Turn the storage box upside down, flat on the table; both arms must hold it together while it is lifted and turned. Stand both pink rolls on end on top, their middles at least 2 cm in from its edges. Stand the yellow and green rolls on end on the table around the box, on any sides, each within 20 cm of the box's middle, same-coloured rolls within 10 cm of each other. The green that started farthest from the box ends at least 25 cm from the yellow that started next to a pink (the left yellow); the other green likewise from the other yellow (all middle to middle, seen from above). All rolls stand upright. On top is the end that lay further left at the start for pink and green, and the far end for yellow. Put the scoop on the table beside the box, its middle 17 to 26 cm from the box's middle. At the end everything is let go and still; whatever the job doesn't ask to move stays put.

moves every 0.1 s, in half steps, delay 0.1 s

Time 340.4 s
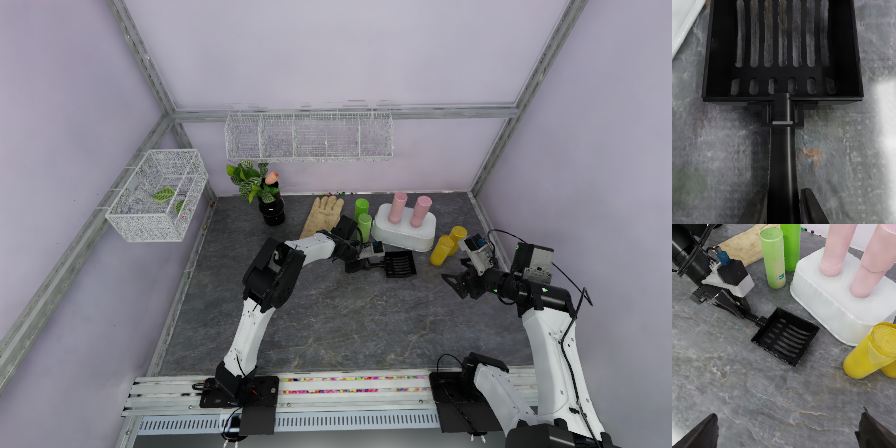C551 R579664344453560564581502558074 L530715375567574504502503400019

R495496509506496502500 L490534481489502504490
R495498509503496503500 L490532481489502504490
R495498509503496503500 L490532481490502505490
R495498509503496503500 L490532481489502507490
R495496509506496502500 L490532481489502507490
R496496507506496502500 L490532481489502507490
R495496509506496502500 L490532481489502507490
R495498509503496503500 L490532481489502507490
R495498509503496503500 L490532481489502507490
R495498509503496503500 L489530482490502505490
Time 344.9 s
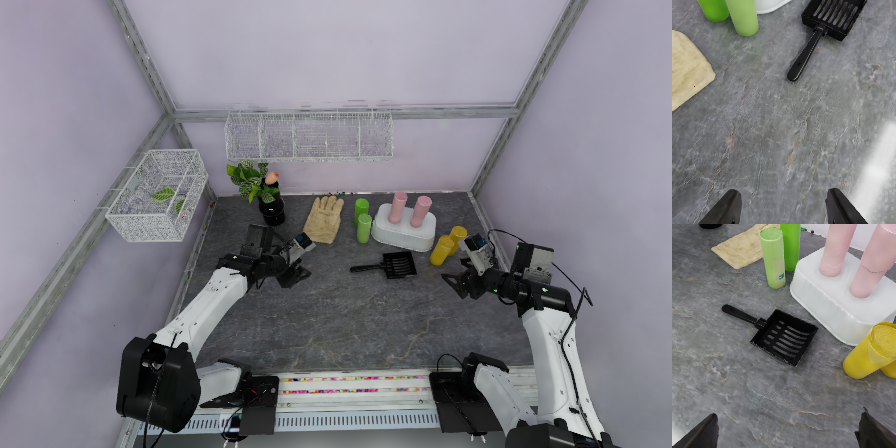C551 R579664344453560564581502558074 L478679352558572538556498417050

R495496509504496501500 L512454513519502490500
R495498509503496503500 L510454513519502490500
R495498509503496503500 L510454513518500491500
R496496507506496502500 L511454512518502491500
R496496507506496502500 L511454512518502491500
R495496509504496501500 L510454513518500491500
R495498509503496503500 L510454513518500491500
R495498509503496503500 L510454513518500491500
R496496507506496502500 L510454513518500491500
R495496509506496502500 L510454513518500491500
R494496508504496501500 L508456512518500491500
R495498509503496503500 L507464511515500492500
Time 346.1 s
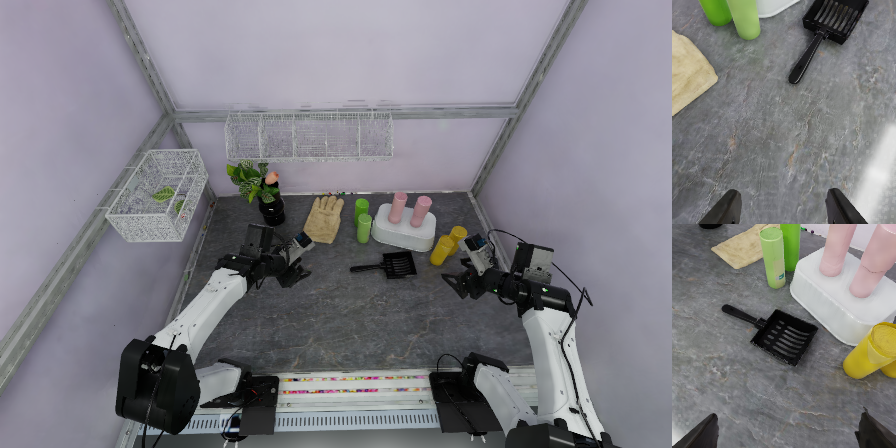C551 R579664344453560564581502558074 L479676353559569541557500418050

R495498509 L505476507510502495500
R498498509 L505488504
R496496507504496501500 L504490501
R496496507504496501500 L504490501
R495496509506496502500 L504490501
R495498509504496501500 L503490503
R495498509503496503500 L503490503
R495498509503496503500 L503490503
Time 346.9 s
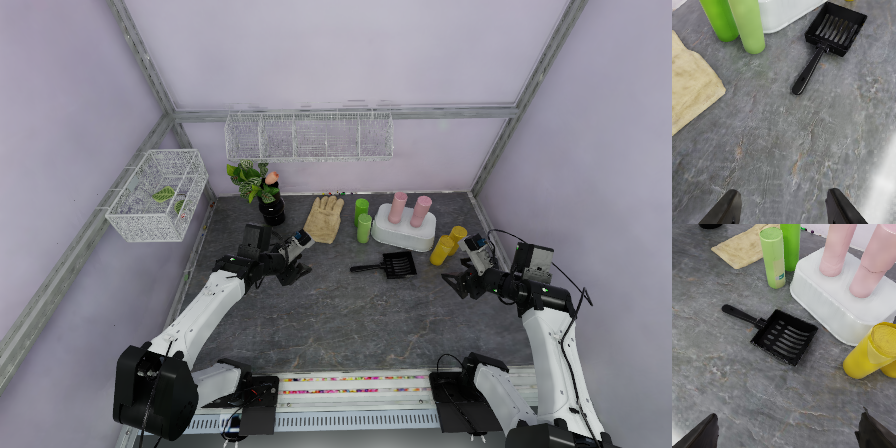C551 R579664344453560564581502558074 L479674354560567543557502418050

R496496507504496501500 L504492501
R496496507506496502500 L503492503
R496496507506496502500 L503492503
R495498509503496503500 L503492503
R495498509503496503500 L503492503
R495498509503496503500 L502492504
R494496508506496502500 L502492504
R495496509506496502500 L502492504
R496498507504496501500 L502492504
R495500509 L502492504
R495498509503496503500 L502494504
R495498509503496503500 L502496501
R498498509
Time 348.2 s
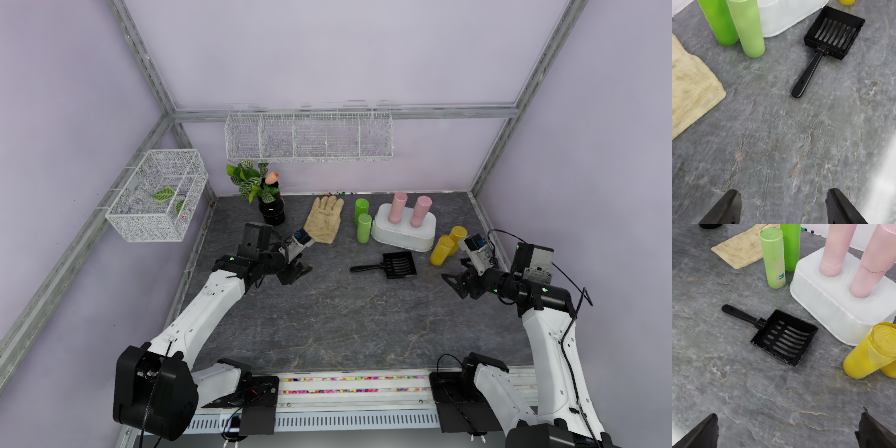C551 R579664344453560564581502558074 L479673354561566543556502417050

R496496507506496502500
R495496509506496502500
